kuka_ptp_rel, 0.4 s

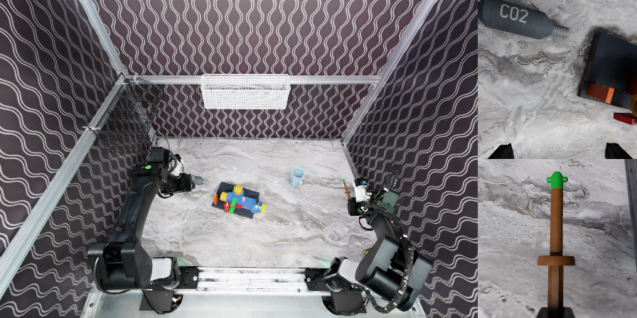R joints -36 73 35 -14 -21 -33, 290 -439 93, 68 -4 -74, 4 -99 10, 9. L joints 3 78 69 -61 16 -4, 299 271 188, 35 -24 -91, 1 -97 26, 65. Camera -104 45 890, 62 1 -79, 1 -100 0

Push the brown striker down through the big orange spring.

R: PTP_REL {A1 13.20, A2 -0.24, A3 11.47, A4 -13.73, A5 13.68, A6 -4.42}
R: GRIP(0.0)
L: GRIP(65.3)
